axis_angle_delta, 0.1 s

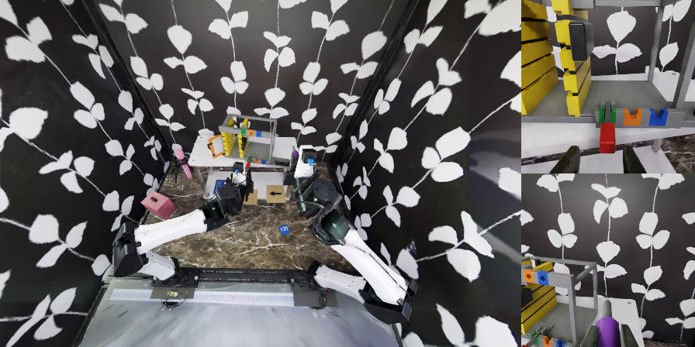R 275 -171 518, 99 10 14, 10 -100 0, 18. L 336 4 374, 99 -16 1, -16 -99 2, 33. Camera -125 -57 908, 64 0 -77, 2 -100 2

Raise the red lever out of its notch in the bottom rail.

right position: 0.0 0.0 0.0; rotation: -0.58 0.69 0.43 0.1; gripper: 0.0
left position: 1.4 -0.7 -0.7; rotation: 0.69 0.47 -0.55 1.1; gripper: 3.2
